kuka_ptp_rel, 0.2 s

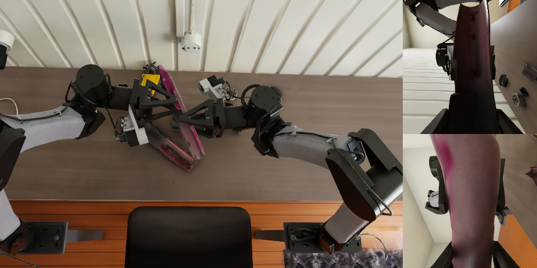R joints 37 108 50 56 -59 89, 268 -16 183, -9 100 -2, -3 -2 -100, 41. L joints -33 114 59 55 63 88, 309 20 184, -11 -99 -2, -4 2 -100, 56. Camera 18 -13 865, 31 -6 -95, 0 -100 6

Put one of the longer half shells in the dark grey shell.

R: GRIP(71.6)
L: GRIP(14.9)
